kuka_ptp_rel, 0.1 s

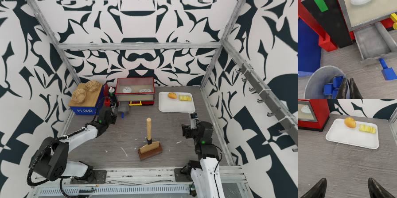R joints -9 32 29 -29 -14 -10, 248 -299 170, 84 12 -54, 15 -99 2, 69. L joints -22 81 40 3 -19 5, 379 212 107, 80 2 -60, -18 -95 -28, 8. Camera -120 -47 884, 63 -1 -78, -2 -100 0

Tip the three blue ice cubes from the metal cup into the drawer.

R: GRIP(69.8)
L: PTP_REL {A1 0.65, A2 -1.53, A3 0.53, A4 -1.42, A5 3.74, A6 -1.21}
L: GRIP(0.0)
